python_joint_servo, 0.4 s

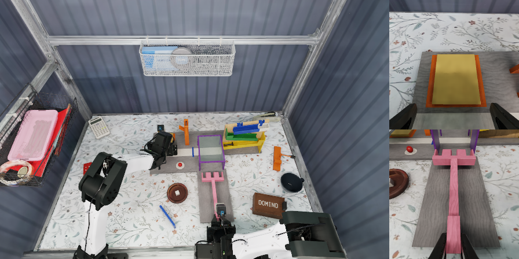R joints 88 79 24 -29 58 83, 142 -132 60, 84 3 -54, 3 -100 -2, 14. L joints -29 124 76 3 -23 -19, 501 105 51, 76 3 -65, 3 -100 -1, 88. Camera -113 -45 925, 63 0 -78, -2 -100 -1
right.servo_j([1.545, 1.387, 0.424, -0.503, 1.005, 1.456])
right.gripper.move(0.014)
left.servo_j([-0.507, 2.163, 1.318, 0.060, -0.405, -0.329])
left.gripper.move(0.088)

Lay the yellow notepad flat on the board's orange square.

right.servo_j([1.513, 1.454, 0.360, -0.290, 1.013, 1.375])
right.gripper.move(0.000)
